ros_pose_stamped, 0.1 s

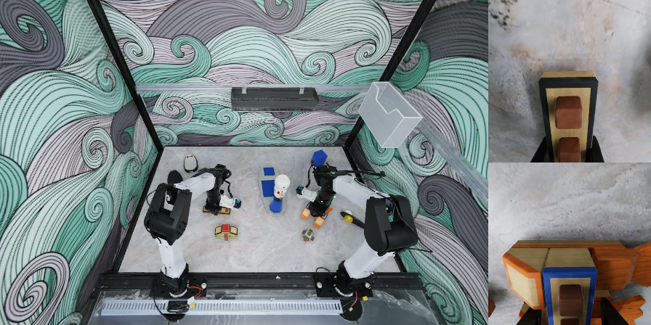R 288 -264 46, 2 0 -100, 77 -64 1, 48. L 300 192 29, -1 2 -100, -100 10 2, 31. Camera -138 68 869, 66 -1 -75, 0 -100 0
right_pose: {position: {x: 0.2884, y: -0.2643, z: 0.0457}, orientation: {x: 0.905, y: 0.425, z: 0.010, w: 0.003}}
right_gripper: {position: 0.0477}
left_pose: {position: {x: 0.3001, y: 0.1919, z: 0.0295}, orientation: {x: -0.671, y: 0.741, z: 0.011, w: 0.000}}
left_gripper: {position: 0.0309}

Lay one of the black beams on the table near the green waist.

right_pose: {position: {x: 0.2882, y: -0.2644, z: 0.0455}, orientation: {x: 0.905, y: 0.425, z: 0.009, w: 0.003}}
right_gripper: {position: 0.0475}
left_pose: {position: {x: 0.2864, y: 0.1721, z: 0.0857}, orientation: {x: -0.694, y: 0.720, z: 0.003, w: 0.001}}
left_gripper: {position: 0.0000}
